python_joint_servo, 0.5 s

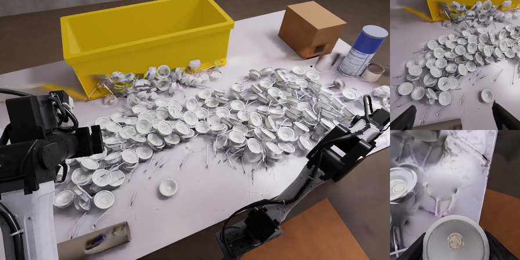R joints -77 133 110 -36 0 0, 130 -789 71, 12 -50 -86, -97 -23 0, 69. L joints -11 81 114 -79 2 2, 315 166 402, 68 -16 -71, -23 -97 0, 91. Camera -107 31 874, 56 -24 -79, -39 -92 0
right.servo_j([-1.341, 2.329, 1.919, -0.631, 0.007, -0.001])
right.gripper.move(0.069)
left.servo_j([-0.187, 1.418, 1.985, -1.373, 0.040, 0.030])
left.gripper.move(0.091)

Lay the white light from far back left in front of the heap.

right.servo_j([-1.342, 2.178, 1.882, -0.722, 0.007, 0.000])
right.gripper.move(0.028)
left.gripper.move(0.092)
